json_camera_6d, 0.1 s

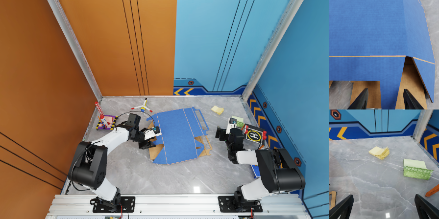R 379 116 936, 15 -45 88, 99 10 -12, 93. L -66 188 889, 64 38 66, 19 76 -62, 51. Camera 875, -1 -65 -76
{"right": {"position": [0.379, 0.116, 0.936], "rotation": [0.031, -0.888, -0.459, 0.988, 0.098, -0.123], "gripper": 0.093}, "left": {"position": [-0.066, 0.188, 0.889], "rotation": [0.741, -0.524, -0.419, 0.189, 0.762, -0.620], "gripper": 0.051}}

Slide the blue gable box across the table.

{"right": {"position": [0.379, 0.116, 0.936], "rotation": [0.031, -0.888, -0.459, 0.988, 0.098, -0.123], "gripper": 0.093}, "left": {"position": [-0.067, 0.197, 0.895], "rotation": [0.740, -0.544, -0.396, 0.205, 0.743, -0.638], "gripper": 0.042}}
